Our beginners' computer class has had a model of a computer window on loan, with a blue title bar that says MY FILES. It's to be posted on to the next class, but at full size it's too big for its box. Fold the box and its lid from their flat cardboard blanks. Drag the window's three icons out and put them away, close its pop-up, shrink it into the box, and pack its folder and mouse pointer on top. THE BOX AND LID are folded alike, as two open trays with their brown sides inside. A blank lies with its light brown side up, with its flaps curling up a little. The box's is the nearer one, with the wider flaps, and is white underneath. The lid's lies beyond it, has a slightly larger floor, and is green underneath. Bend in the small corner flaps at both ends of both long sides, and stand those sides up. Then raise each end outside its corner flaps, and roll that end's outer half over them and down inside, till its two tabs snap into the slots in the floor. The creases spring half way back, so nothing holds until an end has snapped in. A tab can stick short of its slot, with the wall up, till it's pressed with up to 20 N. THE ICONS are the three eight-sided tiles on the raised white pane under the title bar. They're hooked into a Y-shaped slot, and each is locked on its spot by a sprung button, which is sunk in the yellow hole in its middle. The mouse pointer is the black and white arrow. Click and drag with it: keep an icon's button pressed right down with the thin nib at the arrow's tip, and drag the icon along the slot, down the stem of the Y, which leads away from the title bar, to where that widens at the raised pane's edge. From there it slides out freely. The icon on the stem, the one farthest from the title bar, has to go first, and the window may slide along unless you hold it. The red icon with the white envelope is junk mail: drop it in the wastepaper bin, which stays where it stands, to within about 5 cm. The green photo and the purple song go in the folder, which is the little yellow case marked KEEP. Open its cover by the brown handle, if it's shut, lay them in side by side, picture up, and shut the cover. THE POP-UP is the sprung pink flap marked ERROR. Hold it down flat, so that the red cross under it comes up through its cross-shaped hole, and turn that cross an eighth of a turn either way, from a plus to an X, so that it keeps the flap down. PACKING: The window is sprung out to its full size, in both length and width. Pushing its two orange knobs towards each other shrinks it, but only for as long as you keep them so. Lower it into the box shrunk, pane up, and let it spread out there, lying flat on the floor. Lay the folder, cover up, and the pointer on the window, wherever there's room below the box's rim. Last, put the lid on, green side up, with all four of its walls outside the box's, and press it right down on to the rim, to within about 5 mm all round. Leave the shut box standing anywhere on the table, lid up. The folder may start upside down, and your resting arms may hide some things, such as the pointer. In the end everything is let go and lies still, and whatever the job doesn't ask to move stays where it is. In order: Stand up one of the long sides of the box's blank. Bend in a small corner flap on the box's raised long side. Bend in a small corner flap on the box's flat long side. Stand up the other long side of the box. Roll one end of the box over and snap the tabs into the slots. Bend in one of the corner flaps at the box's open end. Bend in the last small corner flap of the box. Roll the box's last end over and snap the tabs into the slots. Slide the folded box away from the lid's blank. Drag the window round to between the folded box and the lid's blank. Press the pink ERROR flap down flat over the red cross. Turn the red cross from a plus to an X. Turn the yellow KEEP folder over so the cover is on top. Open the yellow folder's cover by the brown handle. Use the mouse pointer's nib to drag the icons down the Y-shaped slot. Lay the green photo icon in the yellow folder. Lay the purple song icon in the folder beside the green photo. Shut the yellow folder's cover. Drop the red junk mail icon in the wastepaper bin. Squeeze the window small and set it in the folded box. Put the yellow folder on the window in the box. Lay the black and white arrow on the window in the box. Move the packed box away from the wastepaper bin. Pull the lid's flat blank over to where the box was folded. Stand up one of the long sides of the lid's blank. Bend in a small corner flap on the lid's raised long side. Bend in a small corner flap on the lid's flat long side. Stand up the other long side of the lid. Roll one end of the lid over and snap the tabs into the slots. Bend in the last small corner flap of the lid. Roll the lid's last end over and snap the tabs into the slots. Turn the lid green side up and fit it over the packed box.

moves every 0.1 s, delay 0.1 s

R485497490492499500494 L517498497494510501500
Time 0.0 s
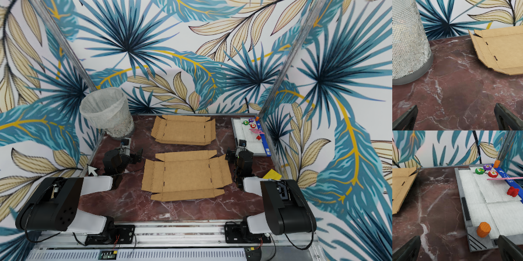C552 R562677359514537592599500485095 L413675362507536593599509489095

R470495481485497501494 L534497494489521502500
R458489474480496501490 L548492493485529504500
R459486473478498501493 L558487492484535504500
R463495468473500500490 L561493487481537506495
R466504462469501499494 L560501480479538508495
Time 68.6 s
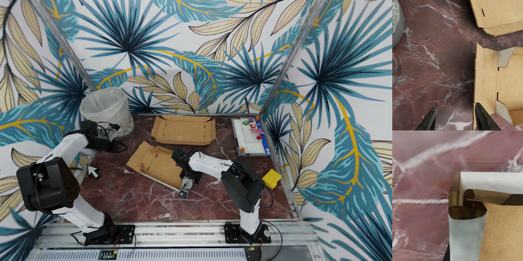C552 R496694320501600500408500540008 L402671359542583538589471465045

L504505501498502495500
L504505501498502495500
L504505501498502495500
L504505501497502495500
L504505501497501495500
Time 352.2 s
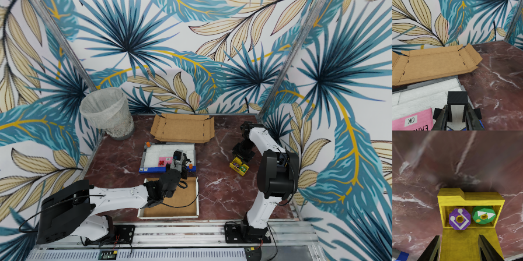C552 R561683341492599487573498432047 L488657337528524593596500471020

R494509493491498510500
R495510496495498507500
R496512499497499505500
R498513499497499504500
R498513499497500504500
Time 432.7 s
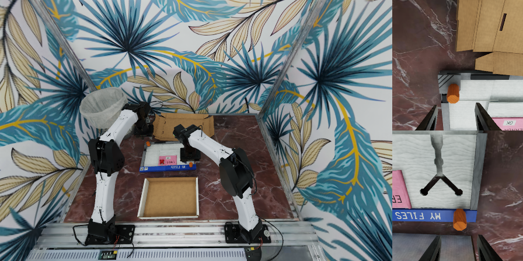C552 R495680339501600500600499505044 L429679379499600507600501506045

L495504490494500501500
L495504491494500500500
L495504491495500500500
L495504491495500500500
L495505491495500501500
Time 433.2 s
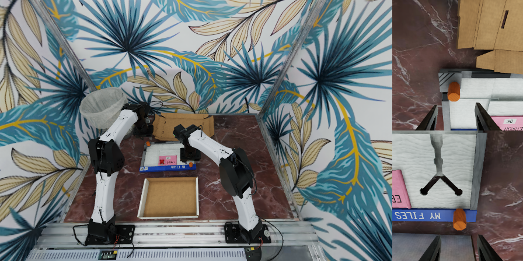C552 R495680338501600500600499505044 L429679378499600506600501506045

L496505491495500501500
L496505491495500501500
L496505491495500500500
L496505491495500500500
L496505491495500501500
L496505491495500501500
L496505491495500501500
L496505491495500500500
L496505491495500500500
L496505491495500501500
L496504492495500501500
L497504492495500500500
L497504492495500500500
L497504493495500500500
L497504493496500500500
L497504494496500500500
L497504494496500500500
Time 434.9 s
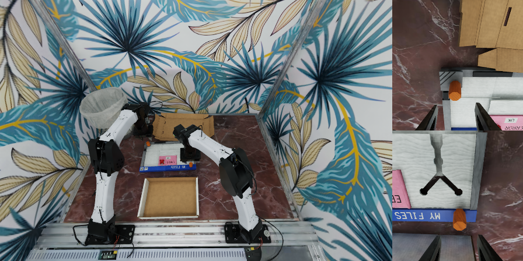C552 R495680339501600500600499505044 L428679378499600505600501506045

L497504494496500500500
R500507500 L497511494496500500500
R500514500 L497518494496499500500
R501515500 L497519493496499500500
R502519498 L497516495
R502519498 L498511498
R501518499 L498509499
R501516499 L498506499
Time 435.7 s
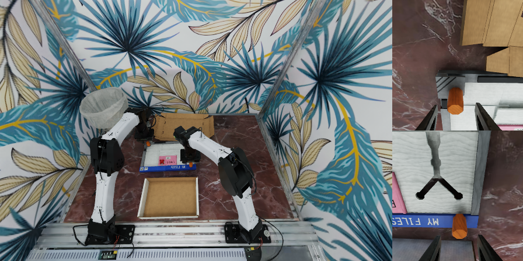C552 R495683339501600500600499505044 L428686376498600501600502506045

R501515499 L498505499
R502515498 L498505498
R502516498 L498506497
R502514498 L498503497
R501511498 L498499498
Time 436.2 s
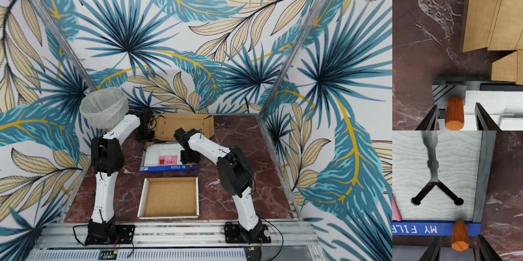C552 R495687339501600500600499505044 L428690376498600502600502506045

R501509498 L498497498
R502507497 L498497496
R502507497 L498497496
R503507496 L497497496
R503507496 L497497495
R503507496 L497497495
R503507496 L497497495
R503507496 L497497495
R503507496 L497497495
R503507496 L498496496
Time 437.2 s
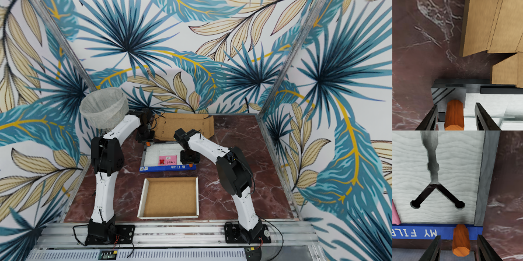C552 R495688339500600501600500505044 L428691377498600502600501507045

R503507496 L499496497
R503506496 L500495497
R503507496 L500495497
R502505497 L500495497
R501503498 L500495497
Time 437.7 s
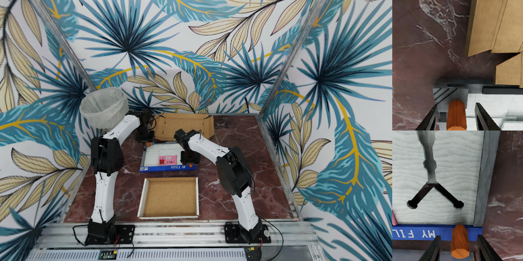C552 R495688339501600500600499505044 L428691377498600502600501507045

R501503498 L500495497
R501503498 L500495497
R501503498 L500495498
R501503498 L500495500
R501503498 L500496500
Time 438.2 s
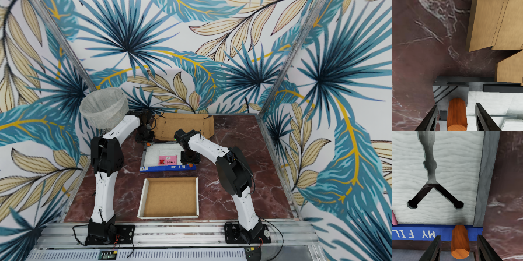C552 R495689339501600500600499505044 L428691376498600500600502507045

R501503498 L500495500
L500495501
L500495501
L500495501
L500496501
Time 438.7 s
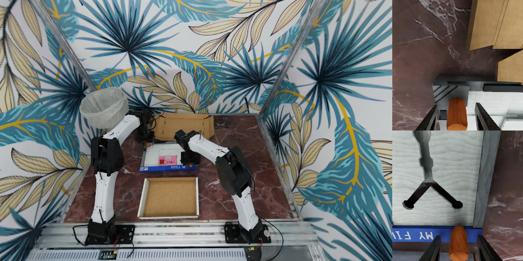C552 R496689338501600500600499505044 L428691376498600500600502507045

R500499500500499500485 L500495501501500500485
R500499500500499500485 L500496501501500500485
R500499500500499500492 L500495501501500500492
L500496501
L500495501
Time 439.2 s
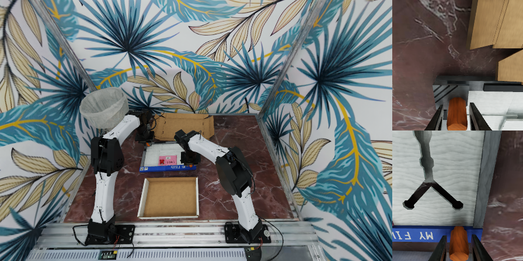C552 R496689339501600500600499505030 L428691375498600500600502507030

L500496502
R500499500500500500485 L500496501501500500485
R500499500500500500485 L500496502502500500485
R500499500500500500492 L500496502502500500492
R500499500500500500495 L500495502502500500495
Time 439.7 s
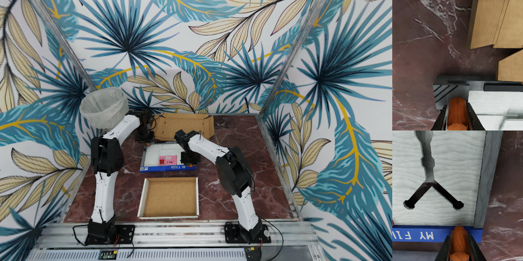C552 R495689339501600500600499506020 L427691375498600500600502507020

R500499500500500500495 L500496502502500500495
R500499500500500500495 L500496502501500500495
R500499500500500500480 L500496502502500500480
L500495502
L500496502
L500496502
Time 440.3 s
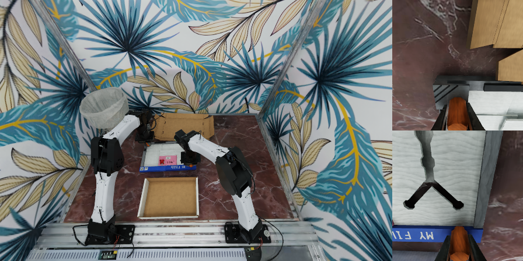C552 R495689339501600500600499506020 L427691375498600500600502507020

L500496502
L500496502
L500496502
R497499501 L504495498
R494499501 L507495495
R491499502 L510495492
R489498504 L512495491
R486498504 L515495491
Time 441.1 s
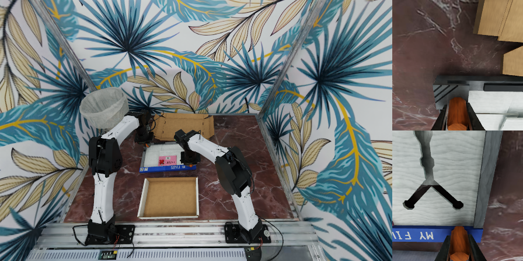C552 R495689339502600499600498507020 L427691373498600500600502509020

R485498504 L519495490
R484498503 L521494490
R483497503501503501490 L522494489
R484497503501503501490 L520494490
R485497502502503502490 L518494491
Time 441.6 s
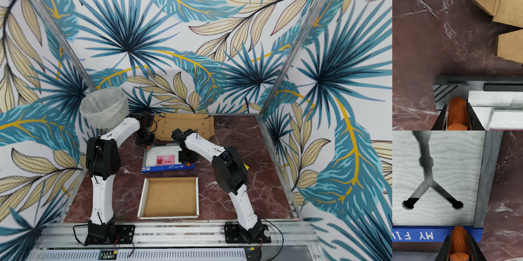C552 R492689340502600498600498508020 L430691370498600500599502510020

R487497502502504502490 L517494491
R487497502502504502490 L517494491
R486497503502504502490 L517495490
R485497503502504502490 L516495490
R485497503502504502490 L516495490
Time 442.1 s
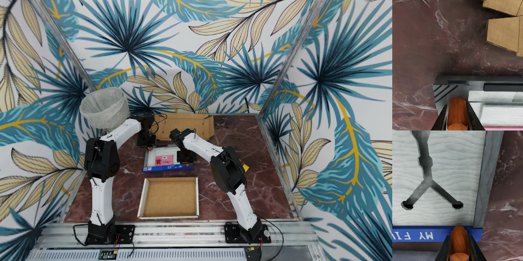C552 R490689340503600498600497509020 L432690367498600501599502510020

R484497504503504502490 L517495490
R485494505503504503490 L516492490500503500490
R486492505503504503490 L516490491499503500490
R486489506503504503490 L515487491499503500490
R486486506503504503490 L514485491499503500490
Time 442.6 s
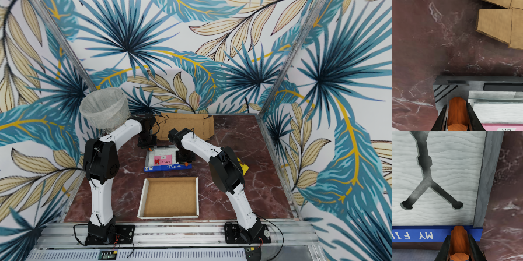C552 R489688340504600497600497509020 L434689366498600502599502511020

R486488506503504503490 L513486492499503500490
R488491505503504503490 L512488493499503500490
R488494504503504503490 L512491494499503500490
R488496504503504503490 L512493494499503500490
R488496505503504504490 L512493495499503500490
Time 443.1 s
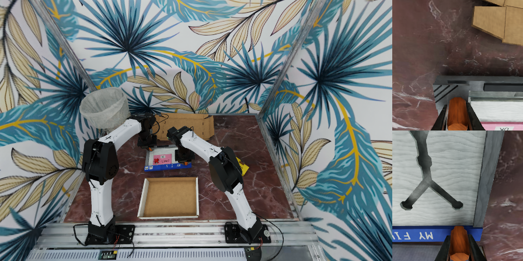C552 R489686340504600497599496509020 L435687365499600502599501511020

R488496505504504504490 L512493494499503501490
R488496505504504504490 L511493495499503501490
R488497505503504504490 L511493495499503500490
R488497505503504503490 L511493495499503500490
R488496505503504503490 L511493495499503500490
R488496505503504504490 L511494494499503500490
R488497505504504504490 L511494494499503500490
R488497505504504504490 L511494495499503500490
R489497504503504504490 L511494494499503500490
R489497504503504503490 L511494494499503500490
R489497504503504503490 L511494494499503500490
R489497504503504504490 L511494494499503500490
R488493505503504504490 L511490494499503500490
R487489506503504504490 L511486494499503500490
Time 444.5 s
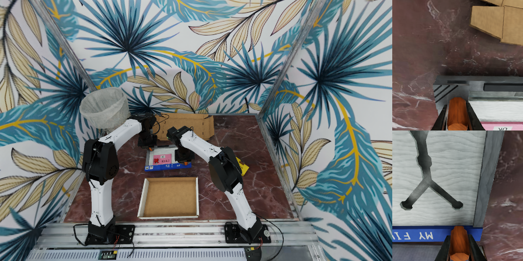C552 R488686340504600496600496509020 L435687365498600502599501511020

R487483506504504503490 L509480494499503500490
R487479506504504503490 L506476494
R488476505503503503490 L505474494
R488475504503503503490 L505473493
R488475504503503503490 L505473492498502500490
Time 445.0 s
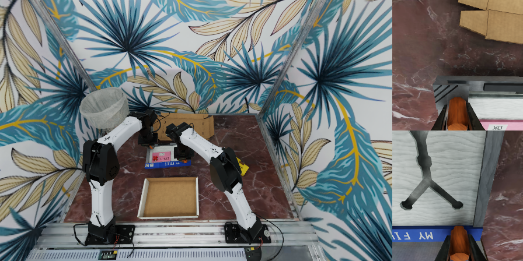C552 R488679340504600497600496508020 L437680365498600503600501510020

R488475503502503503490 L505473492498502500490
R488476500502503503490 L506475489497502500490
R489478497502504503490 L506477487497503500490
R492485485502504503490 L508484477497503500490
R494490475502505503490 L510489468497504500490
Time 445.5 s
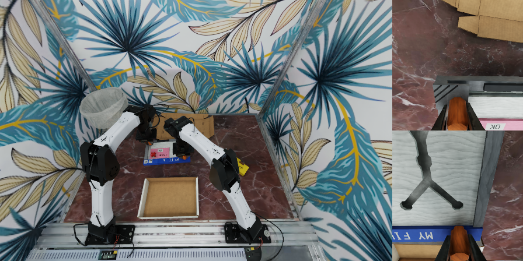C552 R487670341504600498600496508020 L437671365498600504600502510020

R497491467502505503490 L511490460497504500490
R499488466503506503490 L513488460498505499490
R500489470504506502490 L513489463499504499490
R499492471504506502490 L513492465499505499490
R499496470504506502490 L512495463499504499490
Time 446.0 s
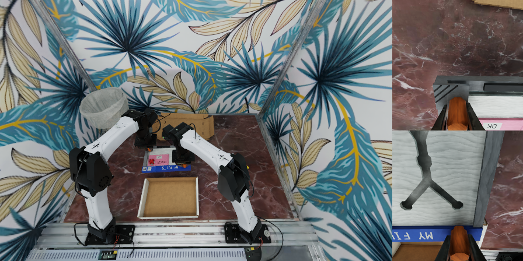C552 R488667327503600496600497506020 L440668351497600502600503507020

R500498467504505502490 L511497461499504499490
R500499465504505502490 L510498457499503499490
R500499465504504502490 L510498456499502498490
R500500465504504502490 L509499457
R501501465504504502490 L510500457499502498490
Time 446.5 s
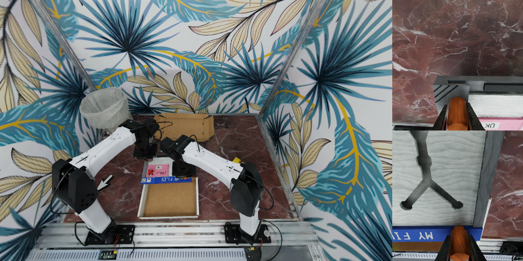C552 R490666311503600496600498505020 L443667336497600503600503506020

R502501465504504502490 L511501458498502498490
R502501465503504502490 L511501458498502498490
R502501466503504502490 L511501458498502498490
R501502469503504502490 L510502461498502498490
R500502478503504501490 L509502470498502498490
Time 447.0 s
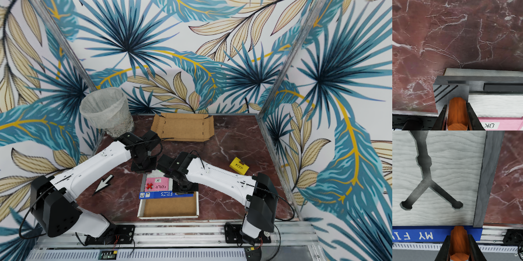C552 R492666294502600497600498505020 L445666319496600503600503506020

R500502483503504501490 L509502476498502498490
R500502486503504501490 L508502479498503498490
R501503486503504501490 L508503479498503498490
R502502489503504501490 L507503481497503498490
R501502492503504501490 L507502485497502498490
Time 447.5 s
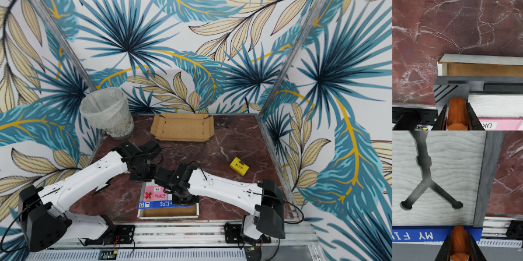C552 R493666285502600497600498505020 L446666311496600504600503506020

R501502496503504501490 L506502489497502498490
R500505500503504501490 L506505492497502498490
R499508502503504501490 L505508494497502498490
R499510503502504501490 L505511495497502498490
R499511503502504501490 L506511496497502498490
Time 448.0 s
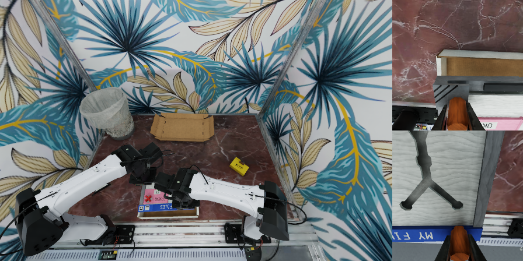C552 R493667283502600497600498505020 L447667308496600504600504506020

R499508503502504501490 L506509496497502498490
R499505503502504501490 L506506496497502498490
R499503502502504501490 L506504496497502497490
R499503503502504501490 L506504496497502497490
R499503502502503501490 L506504496497502497490
R499502503502504501490 L506504496497502498490
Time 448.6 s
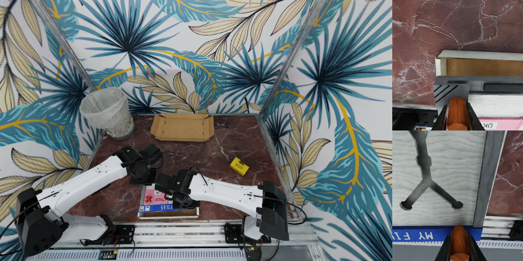C552 R493669283502600497600498505020 L447669308496600504600504506020

R499502503502504501490 L506503496497502498490
R499502503502504501490 L506503496497502498490
R499502503502504501490 L506503496497502498490
R499502503502504501490 L506503496497502497490
R499502503502503501490 L506503496497502497490
R500501502502503501490 L507503496497502497490
R500500502502503501490 L507502496497502497490
R500500503502503500490 L507502496497502497490
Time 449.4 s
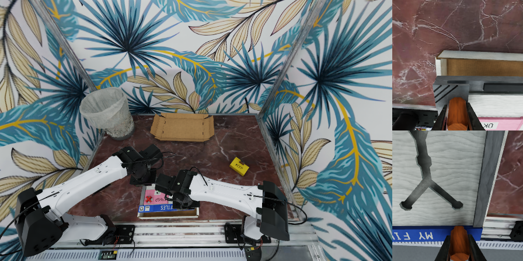C552 R493670283502600498600499505020 L446669308496600505600504506020

R500500503502503500490 L506502496497502497490
R500500503502503500490 L506502496497502497490
R500500503502503500490 L506502496497502497490
R500500503502503500490 L506502496497502497490
R500500503502503500490 L506502496497502497490
R500500504502503500490 L506502496497501497490
R500500504502502500490 L506502496497501497490
R500500504 L506502496497501497490
R500500504 L506502496497501497490
R500500504 L506502496497501497490
R500500504 L506502496497501497490
R500500504 L506502496497501497490
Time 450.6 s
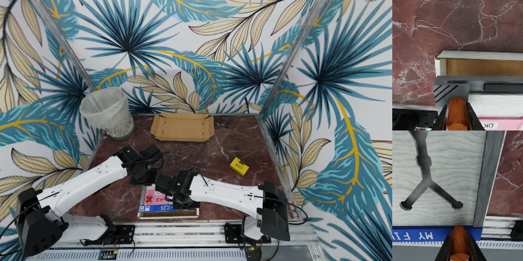C552 R493670282502600498600498504020 L447669308496600505600504505020

R500500503 L505501496497501498490
R499499503 L505501496497501498490
R499499503 L505501496496501498490
R499499503 L504501495496501498490
R499500503 L504501495496501498490
R499500503 L504501495496501498490
R499499503 L504501495496501498490
R499499502 L504501495496501498490
R499499502 L504501495496501498490
R499500502 L504501495496501498490
R499500503 L504501495497501498490
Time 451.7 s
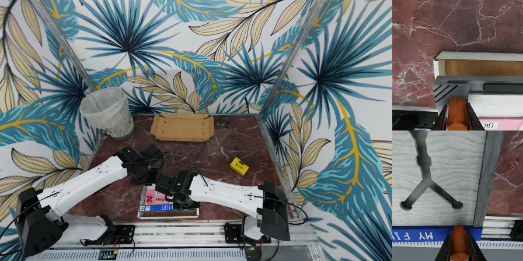C552 R494670282502600498600498503020 L447669309497600505600503504020

R498500503 L503500495497500499490
R498499503 L502500495497500499490
R498499503 L502500495497500499490
R497503502502502501490 L502503496497501499490
R496507501502503501490 L502507497497502499490
R496511501502504501490 L502511497497503499490
R496514502502503501490 L501514497498502499490
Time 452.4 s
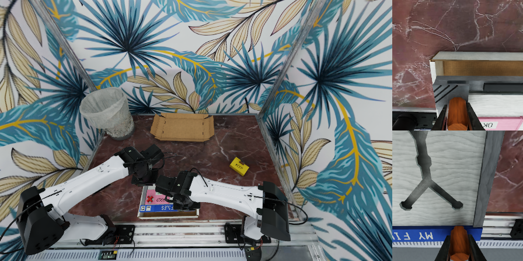C552 R494671282503600498600497502020 L448671309498600504600502503020

R496516503502502501490 L501516497
R496516504 L500516497
R495517505 L500516497
R494517505 L500517498
R493519505502502502490 L500519498
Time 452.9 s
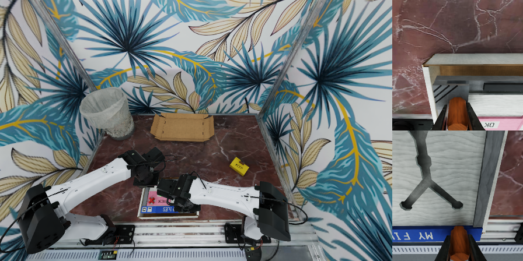C552 R495676281503600498600497500020 L449676308498600504600502501020

R493522506502501502490 L500520498
R491522506502501502490 L499521498
R491521506502501502490 L499519498
R491518506502501502490 L499517498
R491513506502501502490 L498511498
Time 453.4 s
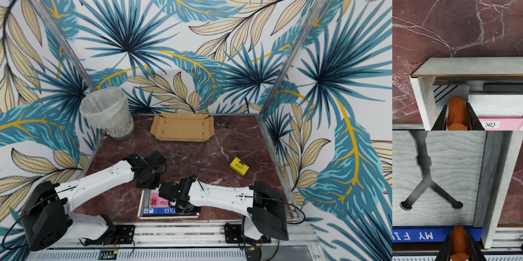C552 R495682281504600498600496500020 L449683308499600503600501501020

R491511506502501502490 L498510498
R492511506502501502490 L498510498
R492513506502501502490 L498511498
R492514507502501502490 L498512498
R492512507502501502490 L498511498
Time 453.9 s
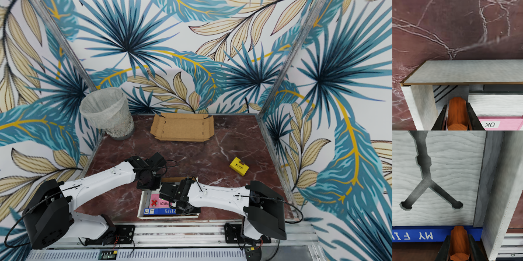C552 R495686281504600498600496500020 L449686308499600503600501501020

R492510506502501502490 L498508498
R492507507502501502490 L498505498
R493505507502501502490 L498504498
R493505506502501502490 L498503498
R493504507502501502490 L498503498
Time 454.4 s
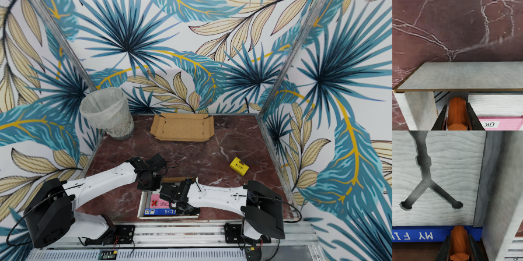C552 R495688281504600498600496500020 L449688308499600503600501501020

R492504507502501502490 L498502498
R493504507502501502490 L498502498
R493504507502501502490 L498502498
R492504507502501502490 L498502498
R492504507502501502490 L498502498
R493504507502501502490 L498502499
R492503507502501502490 L498502499
R492503507502501502490 L498501499
R492503507502501502490 L498501499
R492503507502501502490 L498501499
R495503504 L496501501
R498503501501500501490 L494501502499499502490
R502502499 L493500504
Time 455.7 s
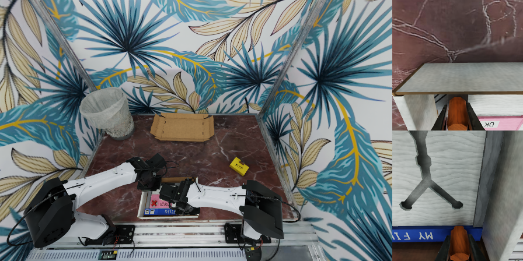C552 R494688281503600498600497500020 L448689308499600503600501501020

R505502496501499499490 L492500505
R507502494 L491500506500497502490
R510502492500498498490 L491500507501497503490
R512502490500498498490 L490500507501496503490
R514502489499498497490 L489500509501496504490
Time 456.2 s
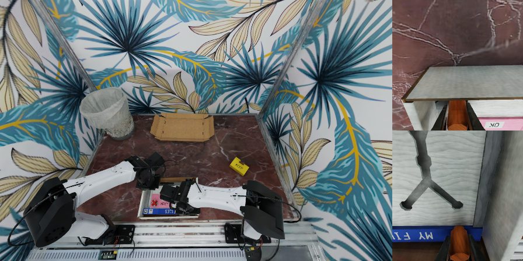C552 R495689281503600498600497499020 L447689309499600502600501500020

R515503487499497496490 L488500510501496504490
R516503486498497495490 L487500511501496505490
R515503487498498495490 L488500509502496505490
R515503488498498495490 L489500508502497505490
R514503488497498496514 L490500506502497505514
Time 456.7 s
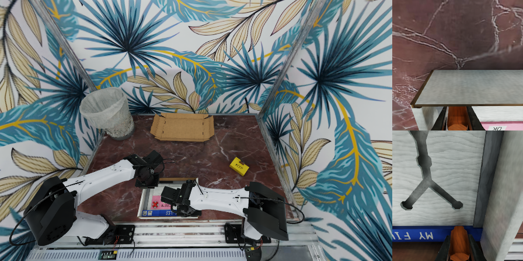C552 R496689280503600499600497500020 L446689311500600502600500501020

R514503489497498496500 L490500506502497505500
R513503489497498496500 L489500507502497506500
R509498488496496497488 L486500514506497509488
R509497487495495497487 L484500519509497510488
R509497486495494497492 L484500522510497510493
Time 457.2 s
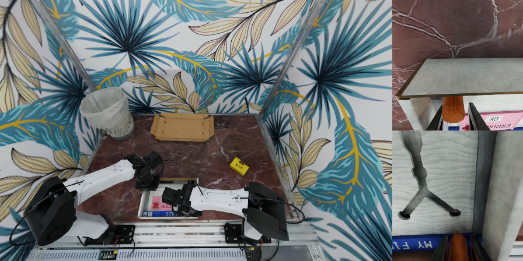C552 R497690280504600502600496496025 L447689306504600493600496501024

R508497486495493497500 L485500523511497510500
R508497486495493497500 L485500523511497510500
R508497486494493497500 L485500523511497510500
R508498486494493497520 L485500523511497510519
R508497486494493497520 L484501524511497510519
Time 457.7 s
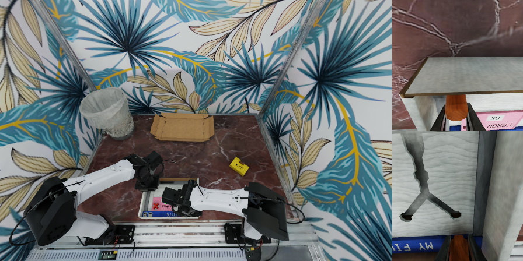C552 R497690280504600502600496495025 L447689306504600493600496501025

R508497486494493497511 L484501523511497510511
R509497486494493497500 L485501520511498510500
R509497486494493497500 L484501520511498510500
R509497485494493497500 L484501519510498510500
R508487486494493497500 L484491519510498510500
R506476487494493497500 L485480519510498510500
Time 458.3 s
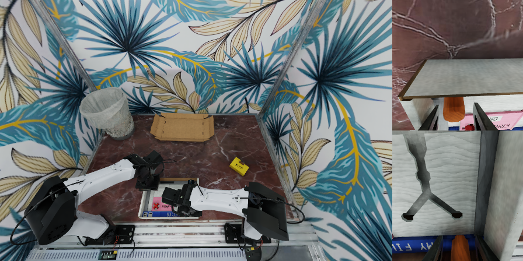C552 R497690280504600502600497495040 L448688307505600494600495501040

R505466487494493497500 L485471518510498510500
R503459487495493498500 L483467515509498511500
R505457487495493497500 L480467512509497511500
R508456486494493497500 L479466511508497511500
R510466484494493497500 L478476510508497511500
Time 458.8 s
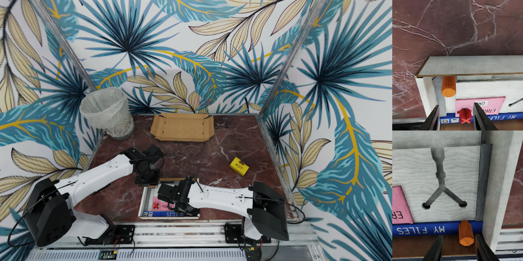C552 R494681282504600502600496495040 L450678310506600495600494501040

R512476483494493497500 L478486509508497512500
R514485482494493497500 L478495509508497512500
R512487483494492498500 L479497511508497511500
R509487484494492499500 L481497513509498510500
R508487484494492499500 L482497514510498510500
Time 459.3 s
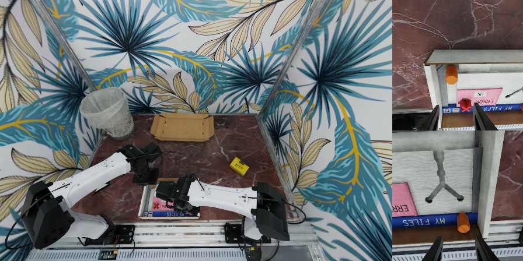C552 R495677281506600502600494494040 L449674308505600494600495502040

R508487484495492499500 L482497514510498510500
R507487485495492500500 L482497514510498510500
R507487485495492500500 L482497514510498510500
R507487485495492500500 L482497514510498510500
R507487485495492500500 L482497514510498510500
R507487485495492500500 L483497514509498509500
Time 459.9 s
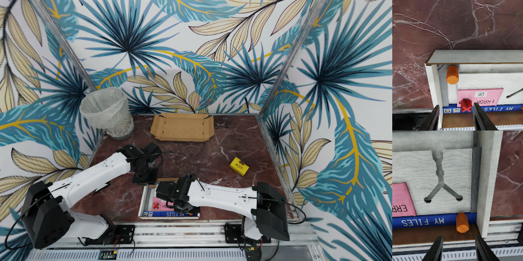C552 R495677281506600502600494494040 L448674309504600495600496502040

R507487484494492500500 L485498512508498509500
R506488486495493500500 L487499510507498508500
R504492489495495499500 L489500509506499507500
R502495491496496499500 L490500509505499506500
R502496491496496499500 L490500508505499506500
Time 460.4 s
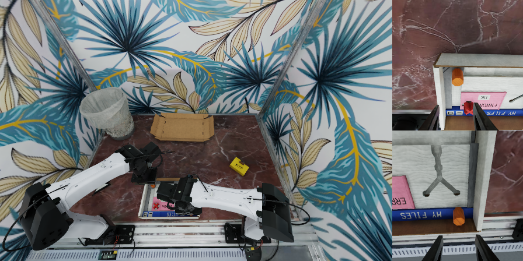C552 R497674280506600501600494497040 L447673310501600498600499503040

R501497491496496500500 L490500508505499506500
R501497491496496500500 L490500508505499506500
R501497492496496500500 L490500508505499506500
R501497492496496500500 L490500508505500506500
R501497492496496500500 L491500507504500505500
R501497492496496500500 L492500507504500504500
